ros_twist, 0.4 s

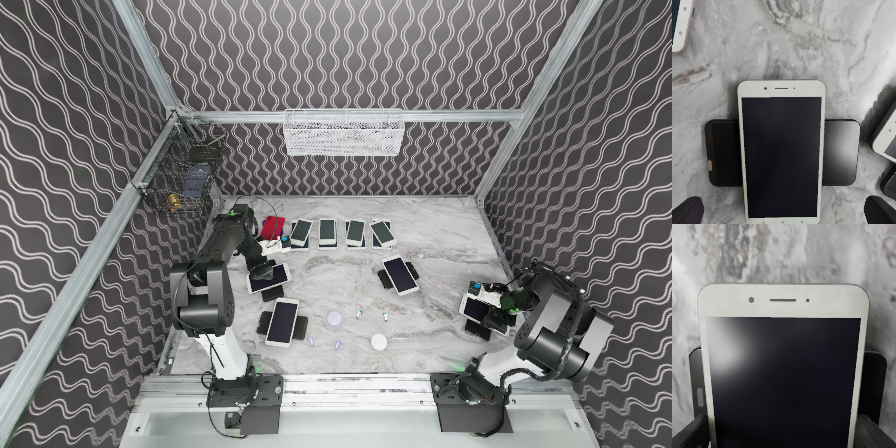R 201 -411 48, 11 24 -97, 87 -49 -3, 78. L 346 284 102, 7 -22 -97, -94 -35 1, 89. Camera -116 61 900, 62 -1 -78, -1 -100 0

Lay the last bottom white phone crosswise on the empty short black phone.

right_twist: {linear: {x: 0.002, y: -0.001, z: -0.037}, angular: {x: 0.00, y: 0.00, z: 0.00}}
right_gripper: {position: 0.038}
left_twist: {linear: {x: 0.000, y: 0.000, z: 0.000}, angular: {x: 0.00, y: 0.00, z: 0.00}}
left_gripper: {position: 0.090}
